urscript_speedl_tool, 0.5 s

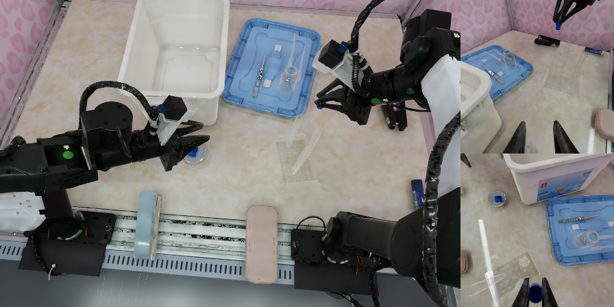R 186 491 339, -62 72 30, 39 -5 92, 14. L -58 527 283, 85 34 40, 43 -1 -91, 30. Camera 704, 0 91 41, 100 0 0

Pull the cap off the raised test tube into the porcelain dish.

speedl(in_tool([0.097, -0.134, 0.183, -0.08, 0.00, 0.03]), a=5) # right
rq_move(255) # right
speedl(in_tool([-0.009, 0.008, -0.130, 0.05, -0.48, 0.00]), a=5) # left
rq_move(175) # left
